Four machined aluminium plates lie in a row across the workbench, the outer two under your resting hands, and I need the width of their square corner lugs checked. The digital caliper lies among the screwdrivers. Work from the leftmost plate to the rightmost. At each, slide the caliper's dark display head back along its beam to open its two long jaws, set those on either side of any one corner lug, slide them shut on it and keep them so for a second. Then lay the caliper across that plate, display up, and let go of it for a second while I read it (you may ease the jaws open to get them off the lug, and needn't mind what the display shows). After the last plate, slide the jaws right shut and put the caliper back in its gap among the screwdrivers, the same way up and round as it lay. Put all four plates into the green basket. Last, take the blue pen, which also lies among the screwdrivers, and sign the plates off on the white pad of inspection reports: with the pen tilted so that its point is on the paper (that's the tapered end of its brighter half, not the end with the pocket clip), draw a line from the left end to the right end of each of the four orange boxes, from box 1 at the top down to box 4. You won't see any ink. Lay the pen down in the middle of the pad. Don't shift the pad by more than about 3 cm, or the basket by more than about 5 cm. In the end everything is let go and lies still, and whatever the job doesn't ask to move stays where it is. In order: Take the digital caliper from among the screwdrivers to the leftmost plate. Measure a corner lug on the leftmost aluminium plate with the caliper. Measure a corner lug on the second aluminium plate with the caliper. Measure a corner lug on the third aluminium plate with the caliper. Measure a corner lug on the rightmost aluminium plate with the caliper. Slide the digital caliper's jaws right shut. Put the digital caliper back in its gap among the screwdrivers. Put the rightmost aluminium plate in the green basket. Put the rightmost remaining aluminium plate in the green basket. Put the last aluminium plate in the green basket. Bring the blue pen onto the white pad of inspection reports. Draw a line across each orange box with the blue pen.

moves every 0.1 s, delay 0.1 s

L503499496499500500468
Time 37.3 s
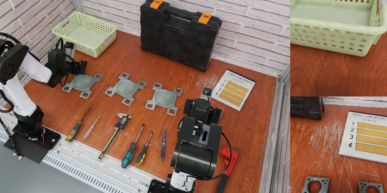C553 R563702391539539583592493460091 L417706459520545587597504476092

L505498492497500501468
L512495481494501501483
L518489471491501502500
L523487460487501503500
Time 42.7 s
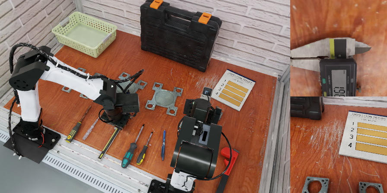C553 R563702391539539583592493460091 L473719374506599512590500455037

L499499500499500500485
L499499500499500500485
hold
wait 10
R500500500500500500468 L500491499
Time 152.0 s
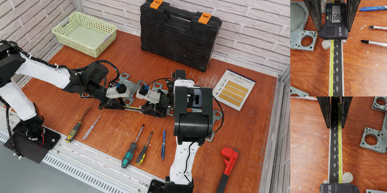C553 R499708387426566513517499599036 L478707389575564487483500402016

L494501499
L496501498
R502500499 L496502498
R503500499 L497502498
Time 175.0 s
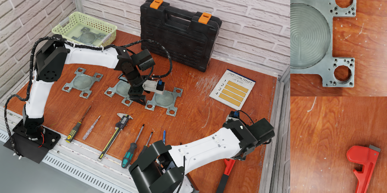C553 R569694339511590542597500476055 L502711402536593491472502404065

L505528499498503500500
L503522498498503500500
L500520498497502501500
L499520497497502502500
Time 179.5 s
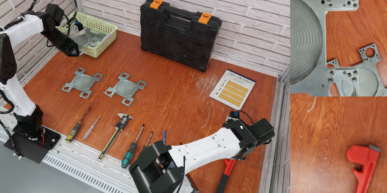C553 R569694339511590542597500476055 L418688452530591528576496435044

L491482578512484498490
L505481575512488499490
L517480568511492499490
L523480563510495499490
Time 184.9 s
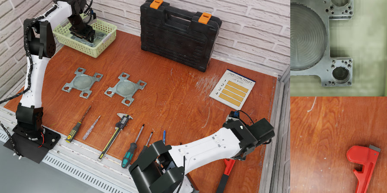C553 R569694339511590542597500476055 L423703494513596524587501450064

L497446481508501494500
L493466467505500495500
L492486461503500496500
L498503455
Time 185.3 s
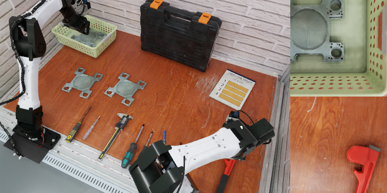C553 R569694339511590542597500476055 L422686485516594531587501450064

L504508454502500497500
L523510451503500497500
L540511448504500497500
L554513449504500497500
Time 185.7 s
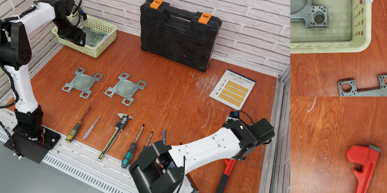C553 R569694339511590542597500476055 L422688465517594528586500448064

L557517451504498497500
L555519453503495497500
L554520453503493497500
L554519452503492497500
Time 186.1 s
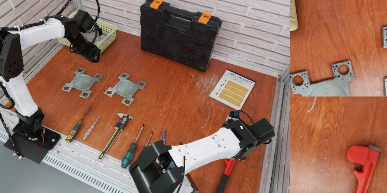C553 R569694339511590542597500476055 L442692444520594528582500443064

L554518452503491497500
L554519452503491497500
L553520452502491497500
L552524452502490498500
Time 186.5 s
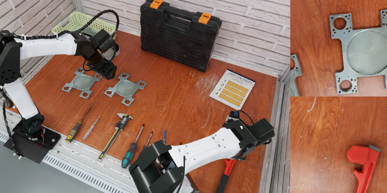C553 R569694339511590542597500476055 L461696424522593529581500441064

L551530452501490500500
L539541464500490501500
L530544477501490499500
L517544495502491498500
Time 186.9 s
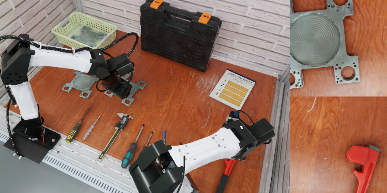C553 R569694339511590542597500476055 L477704406522593529580500441064

L507546504502492499500
L503542507502494501500
L504535508502495501500
L504525507502496500500
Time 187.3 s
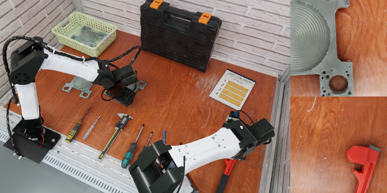C553 R569694339511590542597500476055 L479714405521593530583499445064

L502519506502497500500
L499517504501497502500
L497516504501497503500
L496516504501497503500
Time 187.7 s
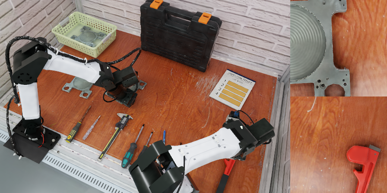C553 R569694339511590542597500476055 L481715405523592531584497445064

L496516504501497503500
L496514502500498503500
L497510501
L499504501
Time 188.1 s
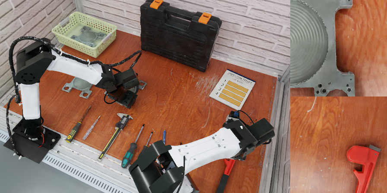C553 R569694339511590542597500476055 L480718406521592532585500447064

hold
hold
hold
hold
L499500500500500500460
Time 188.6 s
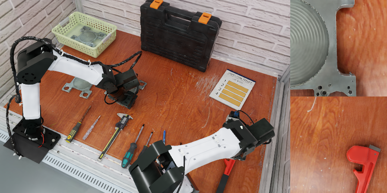C553 R569694339511590542597500476055 L480719406520592532585500447065

L499500500500500500460
L499500500500500500460
L499500500500500500460
L499500500500500500460
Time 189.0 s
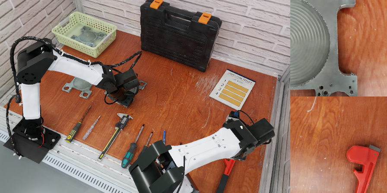C553 R569694339511590542597500476055 L480719406520592533585500447041

L499500500500500500460
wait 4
L499492500
L499485500
L498465501
L497446501
L486431512
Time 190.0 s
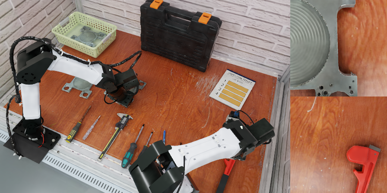C553 R569694339511590542597500476055 L478718406518593532585502447041

L478422523503500495490
L461430537504501495490
L449441543505502496490
L444453545505504497490
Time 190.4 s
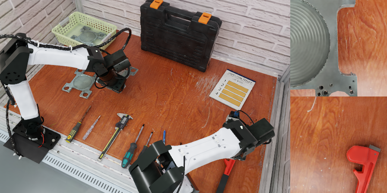C553 R569694339511590542597500476055 L469700415519592533588500452041

L441462542504506499490
L443466541504508499490
L447467542505509498490
L449470542506510497490
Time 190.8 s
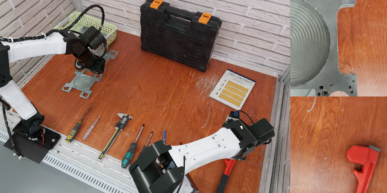C553 R569694339511590542597500476055 L446691431517592535590500457041

L450472543507511496490
L452475544508512496490
L455475546509512495490
L462475552510512495490
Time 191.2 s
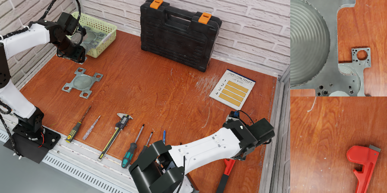C553 R569694339511590542597500476055 L423689444516592535591500459041

L468475561511512495490
L483476567511512495490
L494476569512512495490
L512475568512511495490
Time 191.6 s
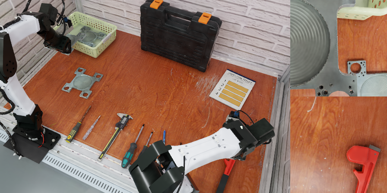C553 R569694339511590542597500476055 L407689459517592535591499459041

L523473565511510495490
L533474561510509495490
L536475557509507496490
L538479549508506496490
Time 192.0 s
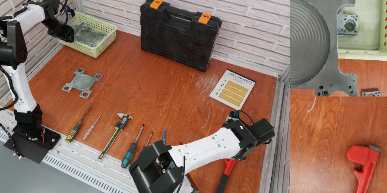C553 R569694339511590542597500476055 L409689478519591538589500455041

L537482544506505497490
L528491535503503499490
L521498528500502500490
L514508517497501502490
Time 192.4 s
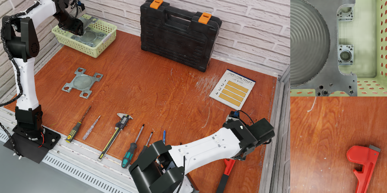C553 R569694339511590542597500476055 L417690490521591537587500451041

L511515510495501503490
L510517507495502504490
L510517507495502504490
L510514508496502503490
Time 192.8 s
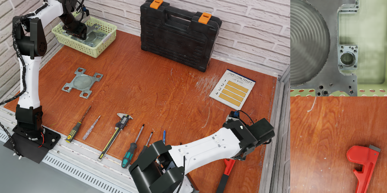C553 R569694339511590542597500476055 L418700492516595527588499452041

L510512509497502503490
L509506508498502502490
L509501508500502501490
L509496505
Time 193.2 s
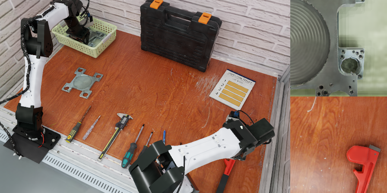C553 R569694339511590542597500476055 L418708493512597520587499451041

L508495502
L509495502
L509495502
L509495502
L509495502
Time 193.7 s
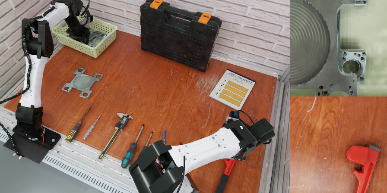C553 R569694339511590542597500476055 L419708493511597520587500451041

L509495502
L507495502
L504495502
L501496503
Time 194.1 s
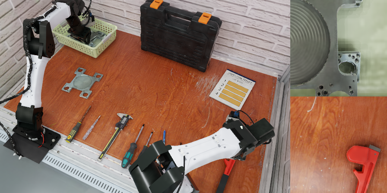C553 R569694339511590542597500476055 L420708493511598519587500450041

L500496503
L500496503
L501497503
L501497503
L501497503
L501497503
L502497503
L501497503
L501497502
hold
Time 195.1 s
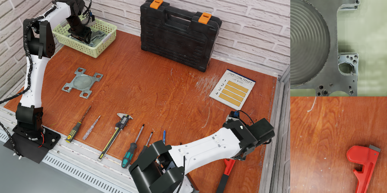C553 R569694339511590542597500476055 L421707494512597520587500450041

hold
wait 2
L500499500500500500524
L500499500500500500524
L500499500500500501523
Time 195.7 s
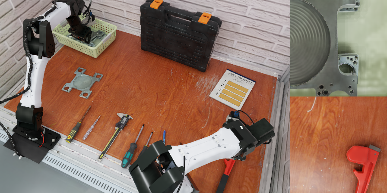C553 R569694339511590542597500476055 L421707494512597521587500450053

L498502496
L498504493497500501500
L497505493496499501500
L497505493496500501500
L498505494497500501500
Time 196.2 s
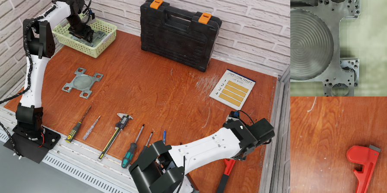C553 R569694339511590542597500476055 L421706495513597522587500450065

L499504496
L500495497500500500500
L499487498502500499500
L499464497506500497500
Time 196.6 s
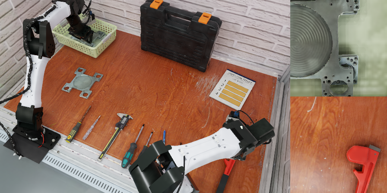C553 R569694339511590542597500476055 L421706494512597521587500450065

L499442497510500494500
L498436486511500494500
L496441476511500494500
L492464462506500495500
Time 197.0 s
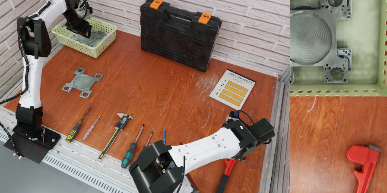C553 R569694339511590542597500476055 L421694491515595527586501450065

L491482458504500496500
L493496455504499497500
L496500453505498497500
L504502450506497497500
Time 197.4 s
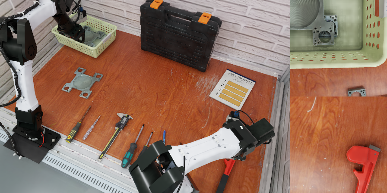C553 R569694339511590542597500476055 L417690473516595526586499450065

L510503449508495497500
L518508444508494497500
L519514440508492497500
L519517439507490497500
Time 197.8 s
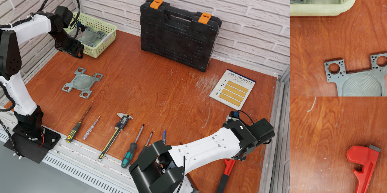C553 R569694339511590542597500476055 L420694450517595526587499450065

L518519439507489497500
L518520441507488497500
L516523442506486497500
L511530460506487497500
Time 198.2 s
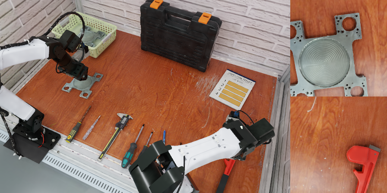C553 R569694339511590542597500476055 L428702424516594529588499452065

L505537478505487497500
L501536499505488497500
L502532509506490497500
L506522514506493497500
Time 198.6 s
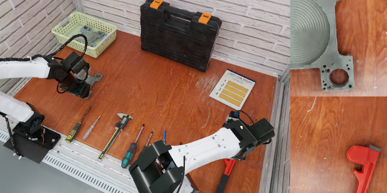C553 R569694339511590542597500476055 L428714413513595530591500459065

L507516514506496497500
L506507512505497497500
L504504509505498498500
L501502507504498499500
